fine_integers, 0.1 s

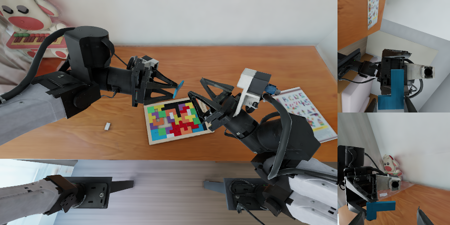R 247 -72 273, 64 74 21, 76 -58 -29, 58. L 249 -3 264, -8 -98 -18, 27 -19 94, 29. Camera 53 -1 558, 42 1 -91, 1 -100 0
24663,-7168,27317,-15146,-4269,-16280,5814,24864,-262,26365,17489,1794,-2725,2875

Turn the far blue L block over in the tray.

24397,-6015,27116,-14609,-4389,-15815,5734,25142,-368,26619,17110,1391,-3263,2201
